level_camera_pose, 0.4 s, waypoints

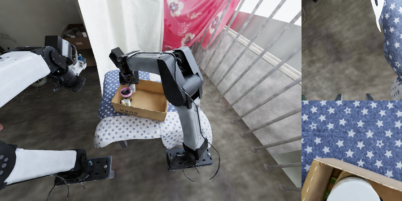R -103 470 485, -6 87 49, 99 0 13, 48. L -340 387 358, -32 86 40, 91 40 -13, 27. Camera 580, 3 80 59, 100 -4 0
R474618371494587549599500513048 L415597340468586540591540487027

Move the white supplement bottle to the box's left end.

R474617371494587549599500513064 L415597340468586539591540487027
